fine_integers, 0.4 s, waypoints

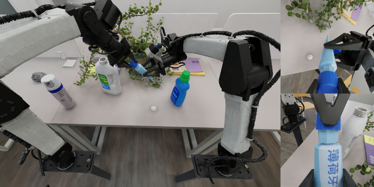R 352 4 192, -25 90 -34, 94 31 13, 41. L 327 52 255, 26 -57 -78, 27 -73 63, 30. Camera -86 2 548, 64 3 -77, 3 -100 -1
35220,380,19181,-11174,-17114,-9432,4106,32715,5219,25493,24332,4610,2109,2999

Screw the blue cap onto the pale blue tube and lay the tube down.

35230,375,19158,-11185,-17125,-9429,0,33022,4859,24145,24554,4733,2185,1970
